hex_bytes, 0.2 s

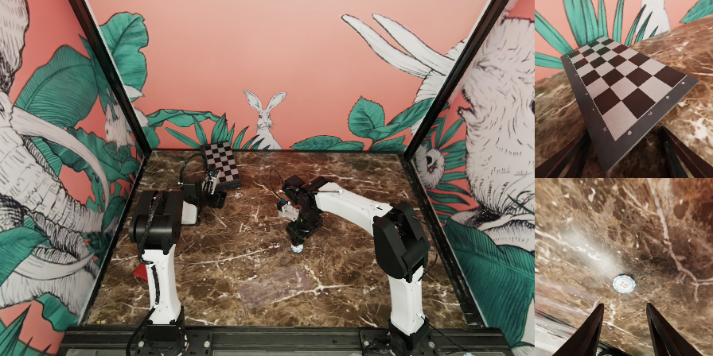R 122 818 417, -7 99 -8, 75 11 65, 56. L -193 859 653, 24 50 83, 92 16 -36, 85. Camera 878, 1 77 64, 100 -2 0

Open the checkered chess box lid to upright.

8008008008008008006957EA7F27F080780780B158
